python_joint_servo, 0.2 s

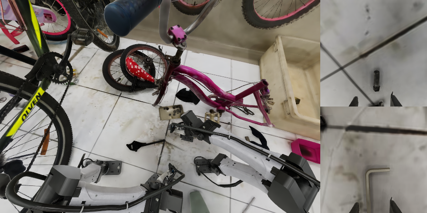R joints 38 76 38 -37 -7 -39, 182 -142 41, 13 26 -96, 97 -21 8, 31. L joints -103 99 64 -50 1 -55, -75 0 49, -3 -9 -100, -74 -67 8, 33. Camera 50 -2 715, 42 -2 -91, -2 -100 1
right.servo_j([0.664, 1.318, 0.663, -0.654, -0.115, -0.680])
right.gripper.move(0.031)
left.servo_j([-1.803, 1.736, 1.122, -0.872, 0.013, -0.963])
left.gripper.move(0.033)

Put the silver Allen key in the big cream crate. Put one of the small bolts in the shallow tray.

right.servo_j([0.682, 1.299, 0.677, -0.707, -0.060, -0.658])
